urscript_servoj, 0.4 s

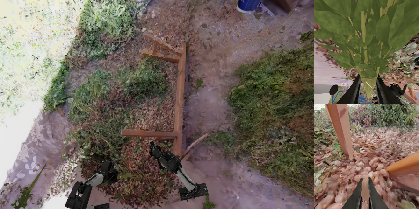R joints 36 142 49 66 16 7, 417 -112 58, 85 29 -44, 32 -95 1, 12. L joints -25 104 36 -16 24 -109, 204 187 78, -8 -41 -91, 99 -15 -2, 32. Camera 70 -101 1520, 44 -8 -89, -18 -98 0
servoj([0.6252, 2.4821, 0.8483, 1.1590, 0.2730, 0.1277]) # right
rq_move(223) # right
servoj([-0.4444, 1.8180, 0.6355, -0.2733, 0.4147, -1.8946]) # left
rq_move(169) # left

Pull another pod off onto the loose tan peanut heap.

servoj([0.6265, 2.4754, 0.8514, 1.1667, 0.2798, 0.1282]) # right
rq_move(227) # right
rq_move(254) # left
